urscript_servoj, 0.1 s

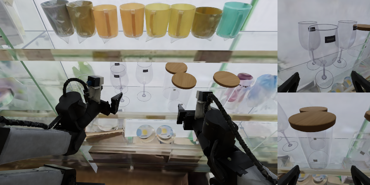R joints 21 36 2 21 19 4, 272 -184 94, 98 3 -22, 3 -100 0, 93. L joints -9 69 8 55 15 1, 322 135 119, 91 -41 -9, -41 -91 0, 93. Camera -88 0 513, 72 4 -69, 4 -100 -1
servoj([0.3734, 0.6313, 0.0416, 0.3597, 0.3290, 0.0756]) # right
rq_move(2) # right
servoj([-0.1489, 1.2037, 0.1465, 0.9670, 0.2693, 0.0208]) # left
rq_move(0) # left

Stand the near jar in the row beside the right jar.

servoj([0.3805, 0.7163, 0.0536, 0.4822, 0.2846, 0.0566]) # right
rq_move(0) # right
